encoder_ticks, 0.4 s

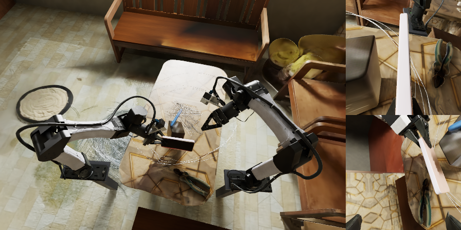R joints 29 89 86 -87 -59 -17, 155 -144 546, -42 75 -51, 51 -26 -82, 91. L joints -53 88 43 8 44 10, 137 22 404, -21 -88 -44, -96 10 26, 13. Camera -180 -16 1241, 48 1 -88, 6 -100 2
2383,3056,3029,1058,1376,1852,91,1441,3053,2536,2142,2549,2167,13

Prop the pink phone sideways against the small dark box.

2383,3056,3029,1058,1377,1853,92,1450,3074,2503,2177,2530,2117,0
